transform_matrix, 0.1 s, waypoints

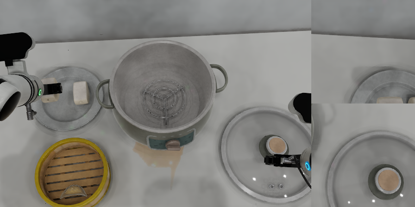R 272 -264 112, 27 -6 -96, -22 -98 0, 62. L 528 252 82, 50 -1 -87, 0 -100 2, 33. Camera 112 37 796, 44 -5 -90, -12 -99 0
right matrix: 0.939 -0.217 0.267 0.272 -0.209 -0.976 -0.058 -0.264 0.273 -0.001 -0.962 0.112; gripper: 0.062
left matrix: 0.868 0.004 0.496 0.528 0.012 -1.000 -0.013 0.252 0.496 0.017 -0.868 0.082; gripper: 0.033

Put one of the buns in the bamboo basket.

right matrix: 0.939 -0.217 0.265 0.272 -0.209 -0.976 -0.058 -0.263 0.272 -0.001 -0.962 0.112
left matrix: 0.867 -0.003 0.498 0.513 -0.003 -1.000 -0.001 0.257 0.498 0.000 -0.867 0.112; gripper: 0.031
